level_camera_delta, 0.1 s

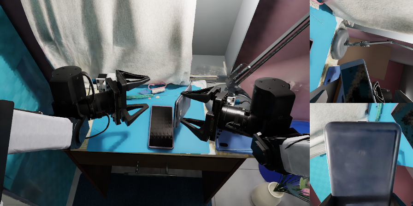R 70 435 301, -86 23 45, -4 86 -52, 68. L -31 436 346, 88 18 44, 7 -96 26, 85. Camera 581, -1 81 59, 100 1 0

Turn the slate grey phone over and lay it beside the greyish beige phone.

R481472496525485508489 L518490501500507492501
